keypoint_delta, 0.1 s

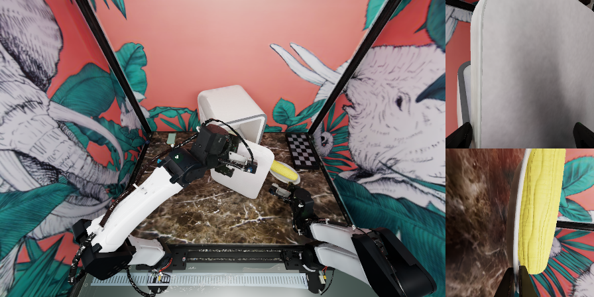R 353 716 357, 19 36 91, 12 -93 35, 4. L 57 439 344, 60 54 60, -19 82 -54, 96. Camera 790, 1 77 64, 100 -1 0

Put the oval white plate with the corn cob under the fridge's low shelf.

R489501497488498504486506501 L456507475498507478519515480
